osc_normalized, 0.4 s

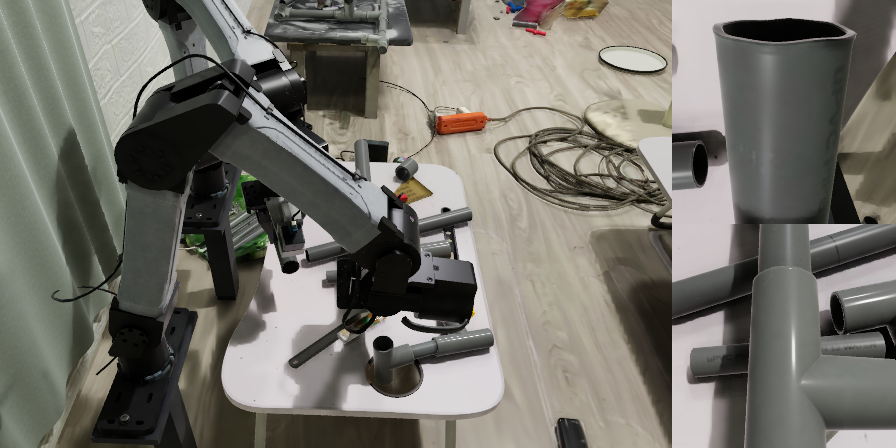R 304 -81 79, -4 75 -66, 100 4 -2, 33. L 159 16 76, -2 1 -100, -95 -31 2, 26. Camera 275 -654 653, -3 77 -64, 100 4 0

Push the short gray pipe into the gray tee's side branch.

[0.000, 0.000, 0.000, 0.000, 0.000, 0.000, 1.00, 0.066, 0.210, 0.159, -0.021, -0.014, 0.311, 1.00]
